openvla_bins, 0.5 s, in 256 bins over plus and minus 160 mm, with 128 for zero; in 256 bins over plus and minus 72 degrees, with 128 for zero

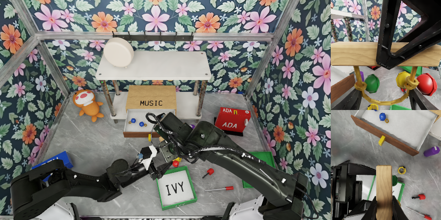R 11 137 688, -27 23 93, 86 -37 35, 20. L 5 175 735, 87 -41 26, 48 67 -57, 68. Camera 883, 1 -64 -76

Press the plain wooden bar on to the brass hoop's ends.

128 133 133 128 128 128 0 128 127 128 128 128 128 155
